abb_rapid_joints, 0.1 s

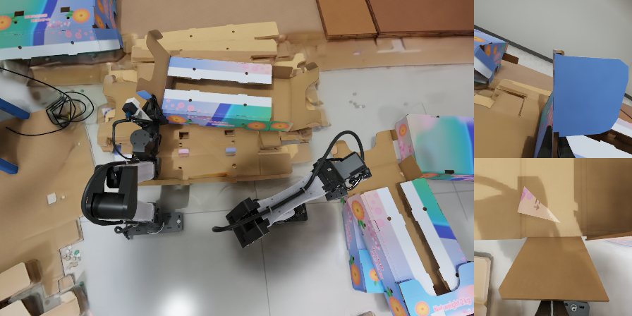R joints -66 44 41 -62 7 14, 57 -404 143, 7 -44 -89, -99 -14 0, 0. L joints -7 84 19 74 -2 -24, 388 192 232, 98 -7 16, -13 -90 41, 3. Camera -151 -29 1017, 36 -6 -93, -8 -100 3
T_ROB_R: MoveAbsJ [-65.9,44.0,41.4,-61.9,7.1,14.4], vmax, fine, tool0;
T_ROB_R: g_MoveTo 0.0;
T_ROB_L: MoveAbsJ [-6.6,84.2,18.7,74.4,-2.1,-24.2], vmax, fine, tool0;
T_ROB_L: g_MoveTo 3.1;

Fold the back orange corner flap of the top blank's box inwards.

T_ROB_R: MoveAbsJ [-67.8,46.9,45.4,-61.8,5.9,12.2], vmax, fine, tool0;
T_ROB_L: g_MoveTo 0.0;
